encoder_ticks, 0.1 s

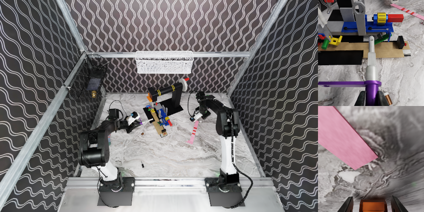R joints 7 135 108 -57 14 -114, 480 -283 20, 13 -23 -96, 86 51 0, 48. L joints 6 95 49 -16 53 57, 354 209 106, 38 -76 -53, -90 -43 -2, 16. Camera -125 62 900, 63 0 -78, 0 -100 0
2132,3586,3280,1401,2210,749,48,2122,3126,2610,1866,2657,2700,16

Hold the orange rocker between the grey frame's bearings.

2132,3586,3280,1402,2210,749,44,2122,3126,2610,1866,2657,2700,0
